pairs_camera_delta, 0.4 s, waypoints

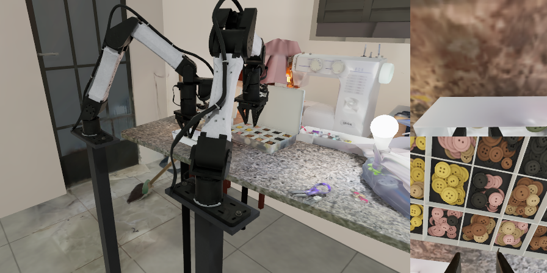R 160 -52 1009, 6 90 44, 81 21 -54, 30. L -64 -6 1075, -2 94 35, 70 26 -67, 18. Camera 391, 0 -94 -35

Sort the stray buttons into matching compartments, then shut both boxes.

R: rotation rx=-0.1 ry=+0.0 rz=+0.0 grip=-1 | L: position x=+0 y=-4 z=+0 rotation rx=+0.3 ry=+0.2 rz=-0.4 grip=-5
